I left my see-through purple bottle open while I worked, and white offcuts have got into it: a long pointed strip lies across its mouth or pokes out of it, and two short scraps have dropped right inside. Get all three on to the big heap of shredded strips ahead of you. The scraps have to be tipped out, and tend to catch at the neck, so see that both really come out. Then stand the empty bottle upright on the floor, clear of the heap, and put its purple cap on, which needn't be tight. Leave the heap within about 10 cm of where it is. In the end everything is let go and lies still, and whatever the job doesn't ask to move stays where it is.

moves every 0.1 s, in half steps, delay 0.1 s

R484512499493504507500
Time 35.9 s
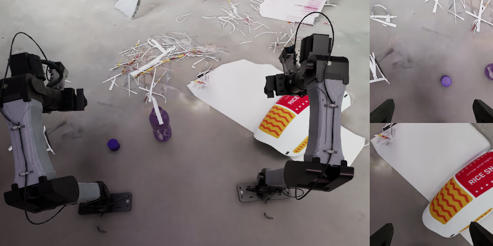C561 R578653370495589545600502508092 L404652358497589546600500507092

R469522498484508515500
R455532499477512522500
R445534503474514525500
R436530504473516529500
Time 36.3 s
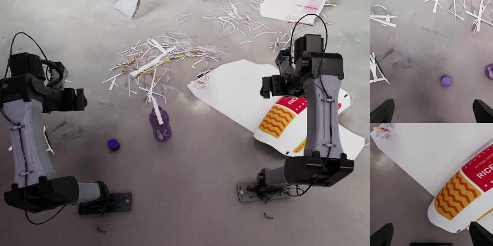C561 R575657370492593536600507504092 L404652358497589546600500507092

R429528502473518532500
R422526504471520534500
R418522503471522534500
R415522503470522535500 L520498499500498500494
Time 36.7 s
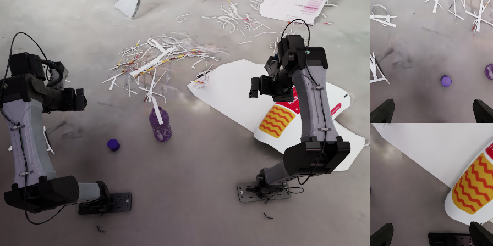C561 R566664369482597519598519494092 L404652358497589546600500507092

R412522503470524535500 L540498499501496501494
R411520502467524535500 L558498497501492501491
R407522500463524534500 L562494492503488503494
R405524499460524534500 L562488489507484504491
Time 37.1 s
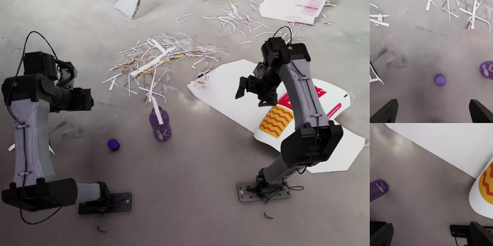C561 R552671370469595503592531478092 L414653359497590544600500505081

R402522499460524534500 L560488488507480504494
R402518499460524534500 L559492487510478504491
R400518499460524534500 L559494487510478504494
R400518502459524533500 L560494485511476502491
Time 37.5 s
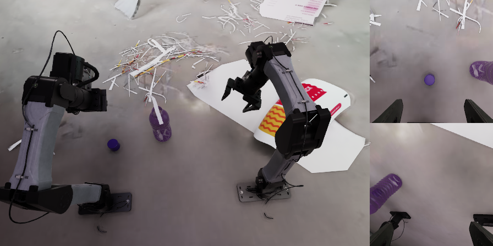C561 R540676370457589487585536461092 L427653357494589545600503507070

R400518499456524533500 L559492487514476502493
R400516499454524531500 L559496487514476502490
R400516499454524531500 L559500487513476504494
R402512499454524531500 L559504487513474504491
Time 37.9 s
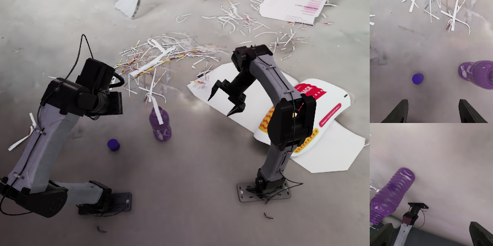C561 R528681370446580476577536447092 L439653355492587549599503511059

R404512498452522531500 L562508489514474505494
R406512495450522530500 L563508491519476504492
R408512496450520530500 L561506491520476502495
R412508495449520529500 L559506489521476501500
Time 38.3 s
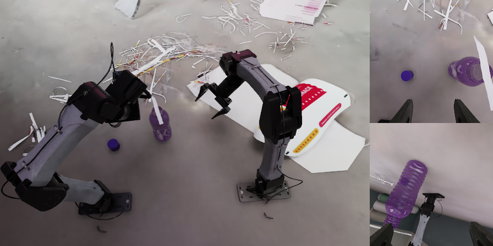C561 R515685371434567467566532432092 L452655352488584552599504516048

R415504497447518530500 L560508488523478502500
R419504496449516529500 L560506488523478502500
R422502498449516529500 L559504489524480501500
R428498498450514527500 L558500491527482498500
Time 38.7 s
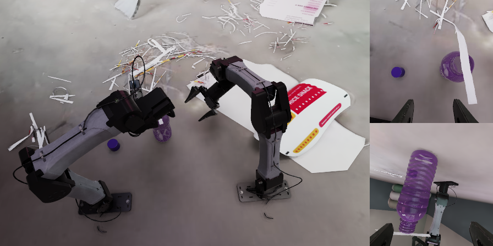C561 R502689372423549459556521420092 L465660347481580557597508522047

R436496495451512526500 L555494491528484496500
R453492495462508520500 L538486497525486493500
R460490496467506518500 L533484500522488494500
R465490497471504517500 L530484500520490494500
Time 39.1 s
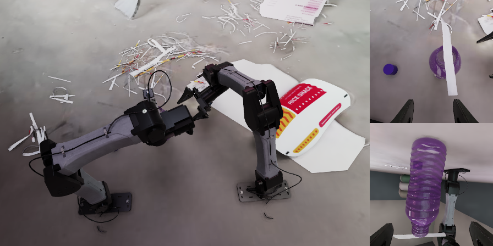C561 R495691372418536456551512415092 L472662345478576562596506527047

R465494500472504518500 L531486499518492495500
R469494501478504515500 L527488500517494497500
R472488501481502515500 L523486502515496495500
R477488498481502512500 L521486501515496495500
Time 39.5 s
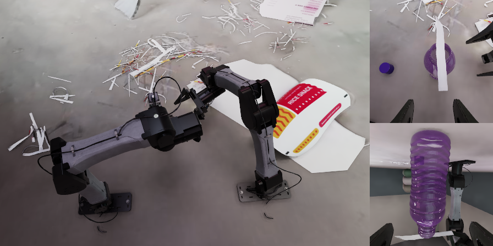C561 R492692373415528455548506413092 L476663344476573565595505530047

R477494498482502513500 L521486501514496497500
R476492499483502512500 L523488499514498497500
R479492496481500512500 L523488499514498497500
R481494494481500509500 L518484501513498495500
